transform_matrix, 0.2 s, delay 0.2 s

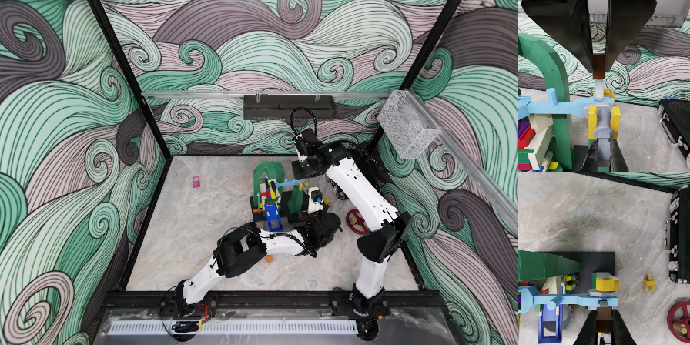R 396 -110 269, 51 4 -86, 17 -98 6, 13. L 338 -129 206, 98 18 -1, 18 -98 5, 11. Camera -126 57 887, 64 0 -76, 0 -100 0
right matrix: 0.843 0.174 0.509 0.396 0.179 -0.983 0.038 -0.110 0.507 0.059 -0.860 0.269; gripper: 0.013
left matrix: -0.005 0.176 0.984 0.338 0.054 -0.983 0.176 -0.129 0.999 0.054 -0.005 0.206; gripper: 0.011

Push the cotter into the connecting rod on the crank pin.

right matrix: 0.847 0.186 0.497 0.397 0.187 -0.981 0.050 -0.108 0.497 0.051 -0.866 0.261; gripper: 0.000
left matrix: -0.004 0.176 0.984 0.338 0.054 -0.983 0.176 -0.129 0.999 0.054 -0.005 0.207; gripper: 0.007
